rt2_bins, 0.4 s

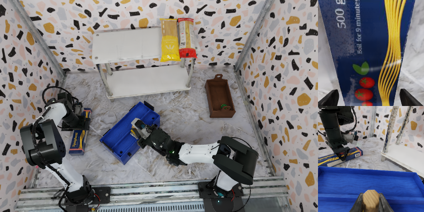R 259 77 165, 67 71 -22, 73 -68 8, 21. L 330 385 34, 5 0 -100, -2 -100 0, 85. Camera -121 -12 949, 53 -3 -85, -5 -100 0

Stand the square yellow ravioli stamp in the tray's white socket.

0 128 129 128 127 128 128 255 128 128 128 128 128 128 25
